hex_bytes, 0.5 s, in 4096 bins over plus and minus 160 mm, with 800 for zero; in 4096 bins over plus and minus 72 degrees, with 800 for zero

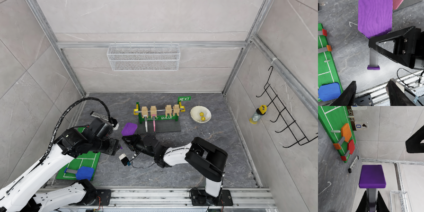R -184 719 372, -89 12 43, -11 -99 4, 12. L -217 666 310, 22 90 36, 94 -10 -32, 49. Camera 890, 0 77 64, 100 0 0

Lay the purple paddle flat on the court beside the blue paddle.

8007F27FF807803801FFF7FF8038617FD7FD809773
